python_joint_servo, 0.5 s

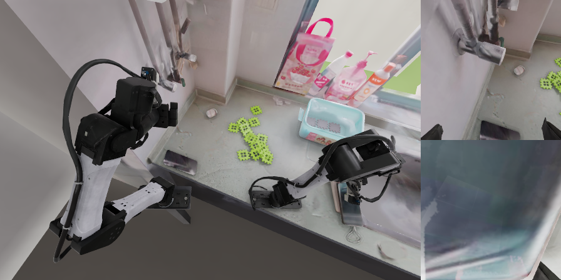R joints -76 101 59 -48 -5 112, 89 -516 15, 10 1 -100, 13 99 2, 70. L joints -29 51 91 -79 -20 -12, 191 193 377, 81 -5 -59, -10 -99 -4, 92. Camera -175 29 828, 49 2 -87, 1 -100 -1
right.servo_j([-1.324, 1.764, 1.035, -0.831, -0.091, 1.954])
right.gripper.move(0.070)
left.servo_j([-0.510, 0.895, 1.581, -1.374, -0.350, -0.214])
left.gripper.move(0.092)

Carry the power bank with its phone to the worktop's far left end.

right.servo_j([-1.327, 1.722, 1.103, -0.941, -0.091, 1.951])
right.gripper.move(0.030)
